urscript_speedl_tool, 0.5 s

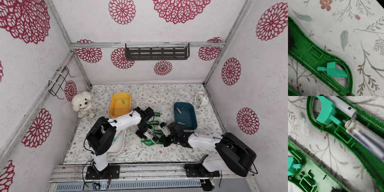R 113 865 310, -63 75 18, 70 47 53, 0. L 23 820 307, 25 93 -25, -71 0 -71, 22. Camera 880, 0 77 64, 100 0 0

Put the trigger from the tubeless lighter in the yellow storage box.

speedl(in_tool([0.000, 0.001, 0.000, 0.00, 0.00, 0.00]), a=5) # right
rq_move(255) # right
speedl(in_tool([0.009, -0.013, 0.011, -0.02, 0.00, 0.04]), a=5) # left
rq_move(192) # left
